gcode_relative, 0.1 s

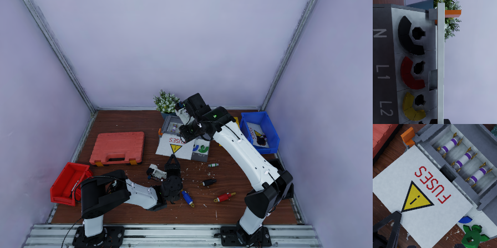R 330 -64 291, 45 33 -83, 59 -81 0, 31. L 297 3 142, 100 5 -4, 4 -1 100, 4. Camera -117 -69 877, 64 1 -77, 0 -100 -1

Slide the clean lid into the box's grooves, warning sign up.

T1 G91 G1 X0.0 Y0.0 Z0.0 A0.0 B0.0 C0.0 S32.2
T2 G91 G1 X0.0 Y0.0 Z0.0 A0.0 B0.0 C0.0 S0.0
